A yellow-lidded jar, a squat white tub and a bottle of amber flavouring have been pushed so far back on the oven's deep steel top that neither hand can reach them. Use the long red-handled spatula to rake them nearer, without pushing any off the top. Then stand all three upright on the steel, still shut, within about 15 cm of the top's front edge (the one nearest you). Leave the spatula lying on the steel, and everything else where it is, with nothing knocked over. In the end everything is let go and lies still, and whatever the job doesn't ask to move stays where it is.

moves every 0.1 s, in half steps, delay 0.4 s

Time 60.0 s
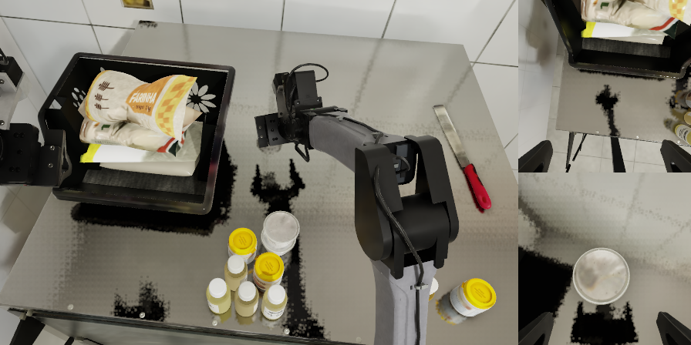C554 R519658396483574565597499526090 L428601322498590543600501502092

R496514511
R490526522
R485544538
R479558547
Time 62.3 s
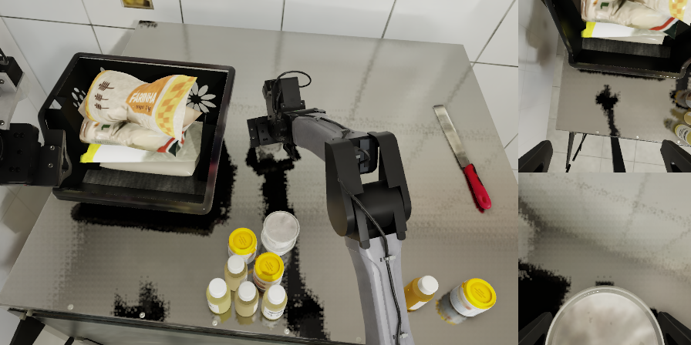C554 R515673409483575564596499527090 L428601322498590543600501502092

hold
R500502498500500500493
R500502498500500500493
R500502498500500500486
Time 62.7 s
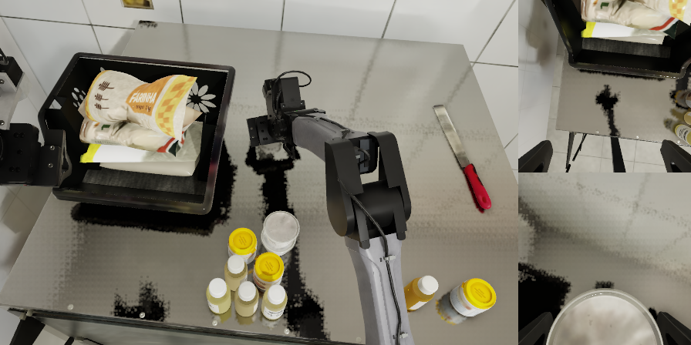C554 R515673409483575564596499527089 L428601322498590543600501502092

R500504498500500500486
R499504496498500500486
R501504496498500500486
R501506496498500500486
R501506496498500500486
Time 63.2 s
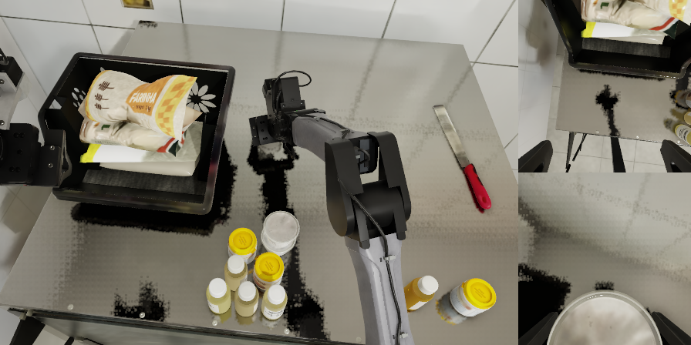C554 R515672409483574565596499527071 L428601322498590543600501502092

R501506496498500500493
R501504496498500500493
R501506496498500500493
R501506496
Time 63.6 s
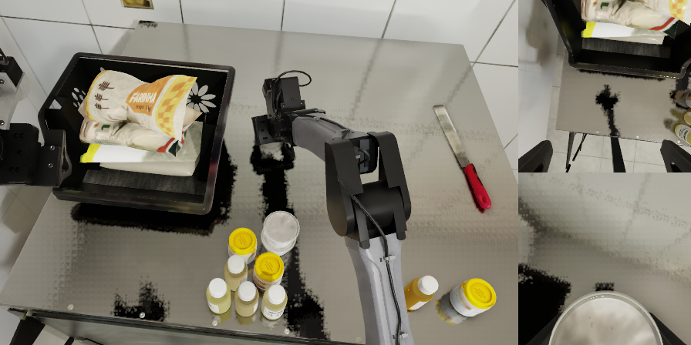C554 R515672409483574565596499527065 L428601322498590543600501502092

R501504496
R501506496
R501506496
R501504496
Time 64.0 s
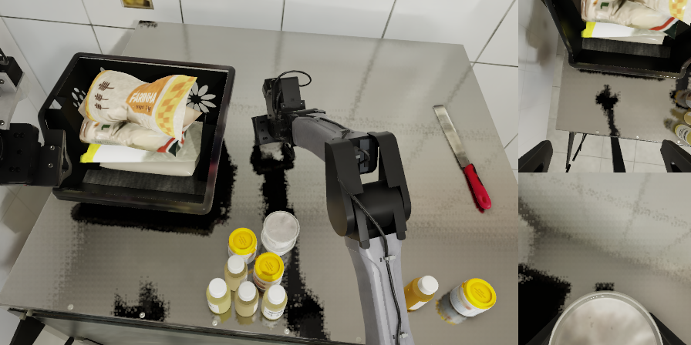C554 R515672410483574565596499527065 L428601322498590543600501502092

R501504496
R501504496
R501504496
R501504496
R501504496
R499504496
R501504496
R501486494
R502470491
R505430485
R509390476
R520348457498502498490
R528308449504504501490
R540298437513506502490
R550312427517508503490
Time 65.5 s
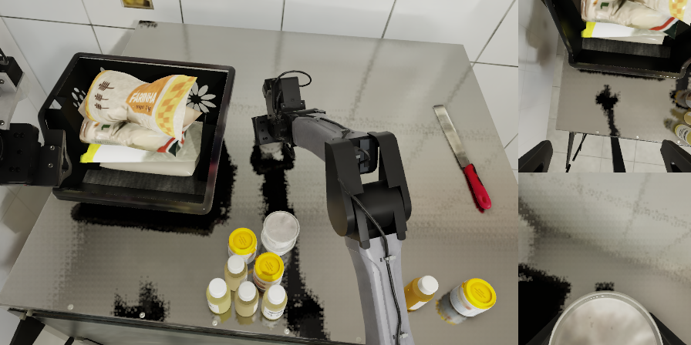C554 R515672408483576562596500527065 L428601322498590543600501502092

R566362405513510502490
R580404394510512500490
R585432385510514500490
R582432390516514501490
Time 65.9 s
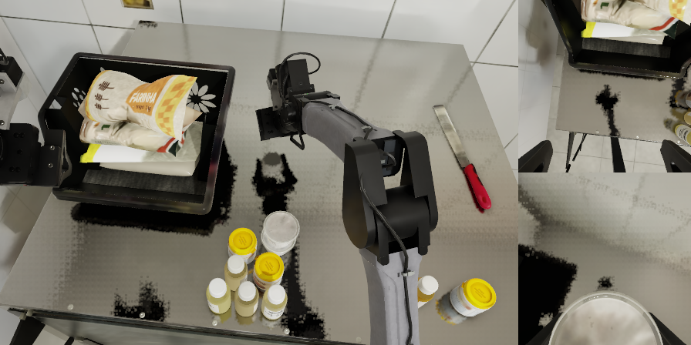C554 R518653396483578560596500527065 L428601322498590543600501502092

R573422397523514502490
R568414404529514502490
R564416403529514502490
R561424400527514501490
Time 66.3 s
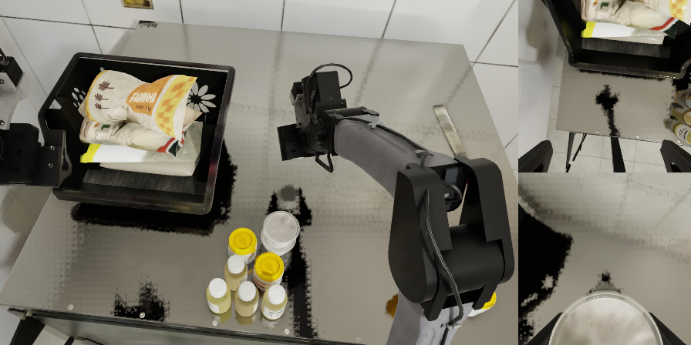C554 R531652372488583554598501521065 L428601322498590543600501502092

R556432395525512501490
R553442387522512500490
R548452376516512499490
R543462369512512498490
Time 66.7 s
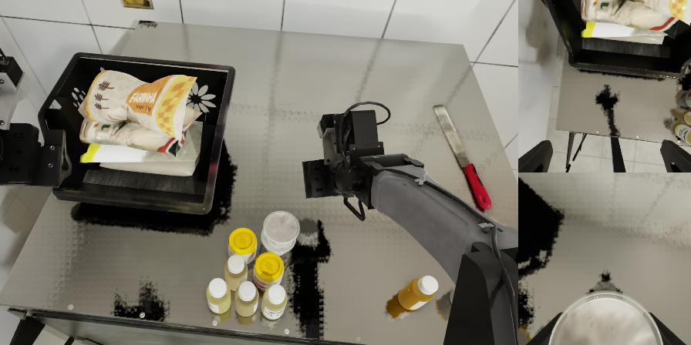C554 R542648348491581559599501515065 L428601322498590543600501502092

R538478376508510498490
R533496381504510497490
R529528400502510498490
R522552418500506498490
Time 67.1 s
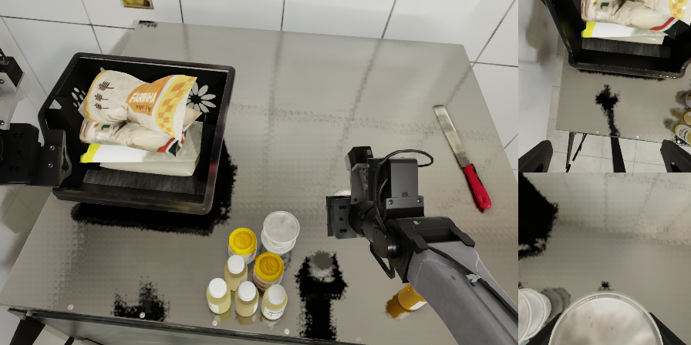C554 R549644330493577564599500510065 L428601322498590543600501502092

R519566443502506498490
R513566463
R507552486510500498490
R507544503514500497490
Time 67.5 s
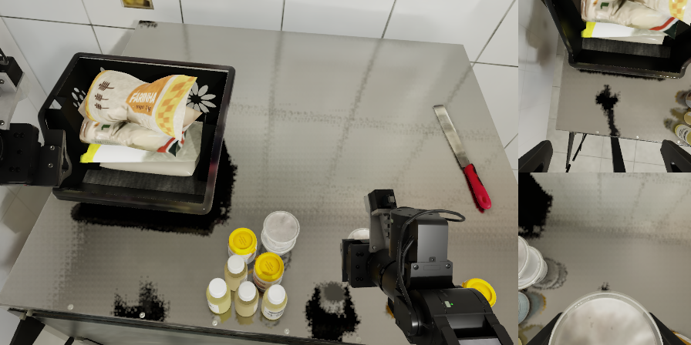C554 R553650312496576564600500505065 L428601322498590543600501502092

R506524521520500496490
R506510531525498495490
R506492538528498496490
R506484542528498496490
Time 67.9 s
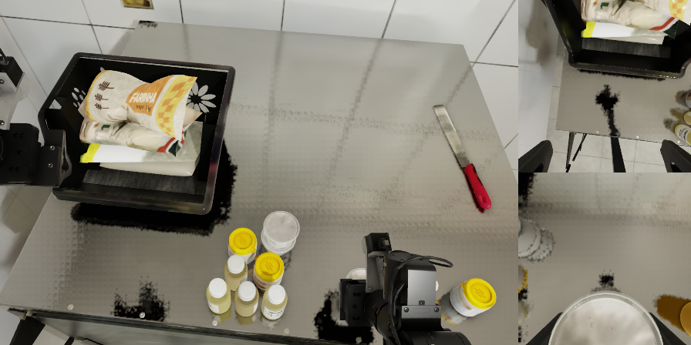C554 R554667303497582558600502503065 L428601322498590543600501502092

R506484531521498494490
R507484523515498493490
R508484517511498494490
R509484514509500492490
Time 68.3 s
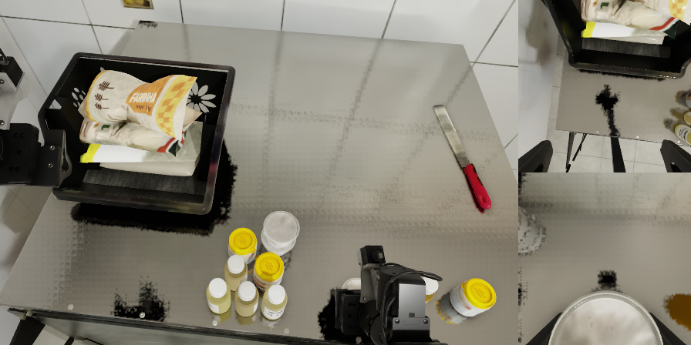C554 R554673304496579561600503503065 L428601322498590543600501502092

R509484513509500492490
R509484513509500492490
R509484513509500494490
R507484513509500494490
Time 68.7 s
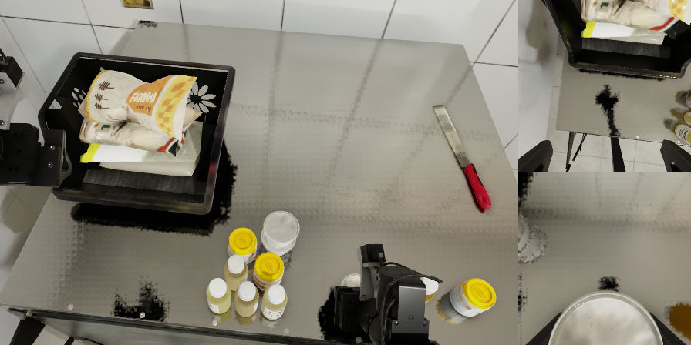C554 R554673305496577563600503503065 L428601322498590543600501502092

R504484511509500496490
R504484511507500496490
R504488509506500499490
R501492506
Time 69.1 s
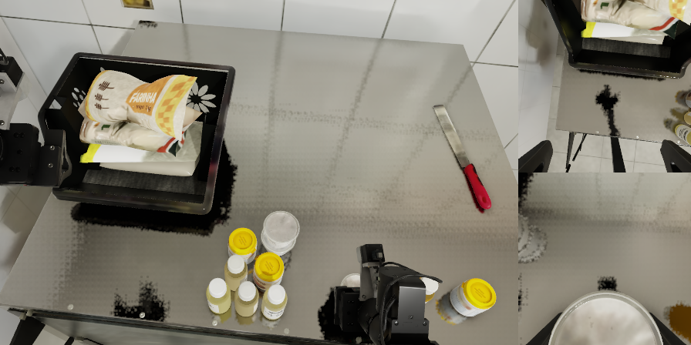C554 R554673306496577564600501504065 L428601322498590543600501502092

R499494504
R498494502
R498496502
R498496502
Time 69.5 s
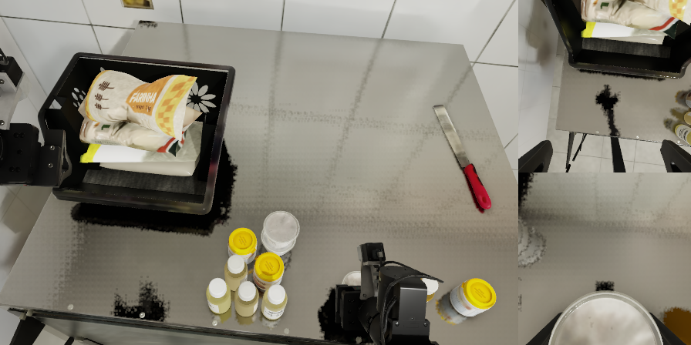C554 R554671307498575566600500504065 L428601322498590543600501502092

R498496502
R498496502
R498496502
R498496502
R498496502
R500496502
R500496502
R500502510500502500528
R500508520500502500528
R500508518500500500519
R500504512
R500496508
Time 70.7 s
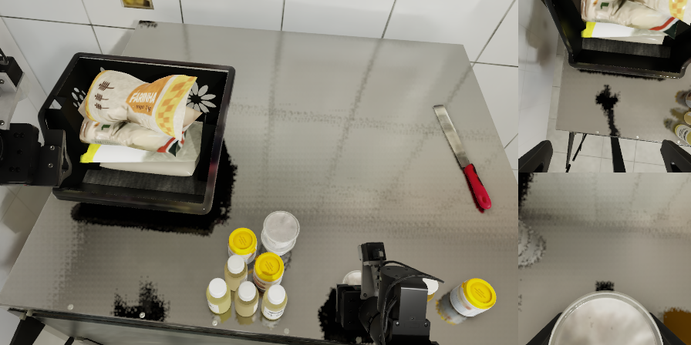C554 R555671307498575566600499504073 L428601322498590543600501502092

hold
R500504498
R499504496
R499506494
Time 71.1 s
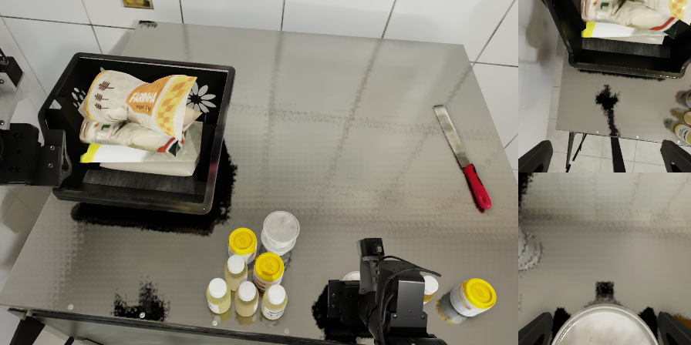C554 R555672310498575567600500504091 L428601322498590543600501502092

R499506494
R501506494
R501506494
R499508494
R499508494
R501508494
R501508494
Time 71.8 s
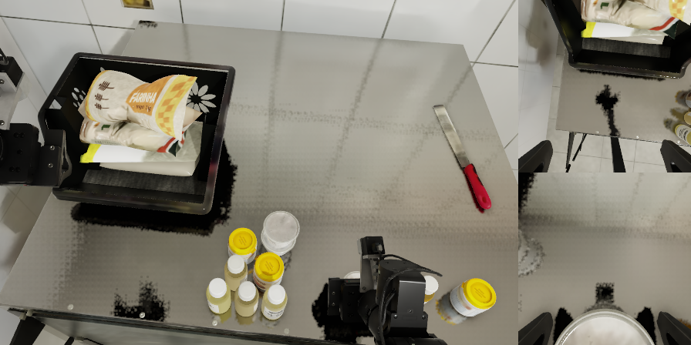C554 R555671310498574567600500504091 L428601322498590543600501502092

R499508494
R499508494
R501508494
R501508494
R499490494
R499472494
R500430498
R500384508
R501348514
R499342506
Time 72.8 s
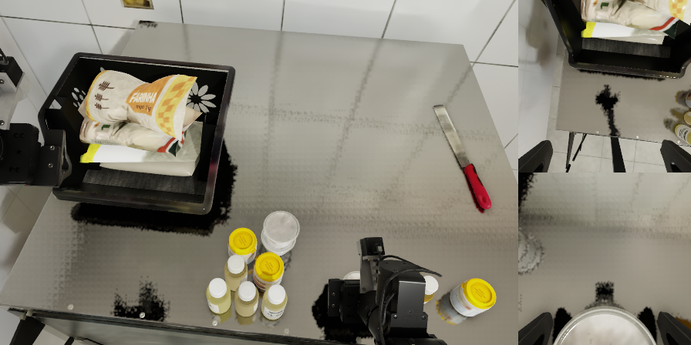C554 R555672308498577564600500504091 L428601322498590543600501502092

R500352498
R500360498490500500500
R500372498490500500500
R498380500490500500500
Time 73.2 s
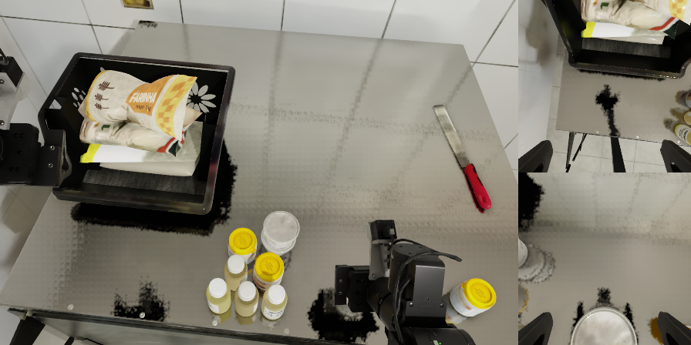C554 R555647312498572570600499504091 L428601322498590543600501502092

R497408496492500500500
R499430496494502499500
R500464492494502499500
R502480491
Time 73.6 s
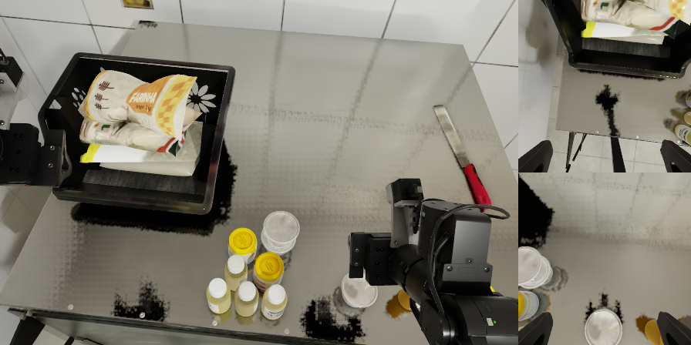C554 R555627313497573569600500504091 L428601322498590543600501502092

R503488495
R502486500
R503482504
R503482505
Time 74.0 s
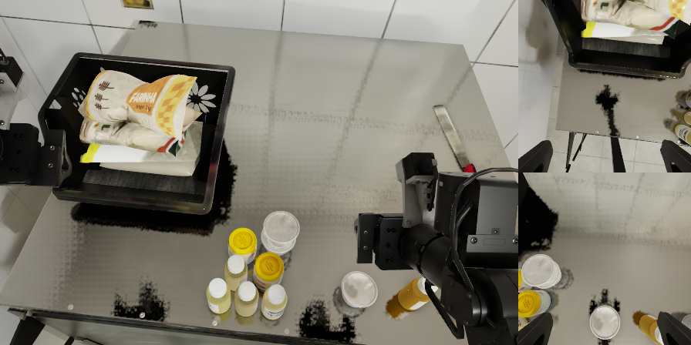C554 R554620313497575566600500504091 L428601322498590543600501502092

R503482505
R501488504
R500494502
hold
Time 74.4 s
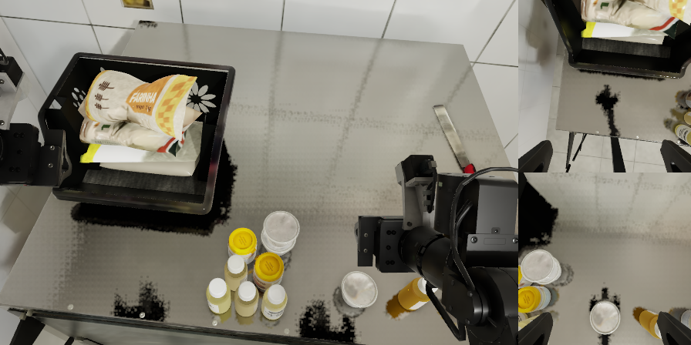C554 R554620312497576565600500504091 L428601322498590543600501502092

hold
hold
hold
hold
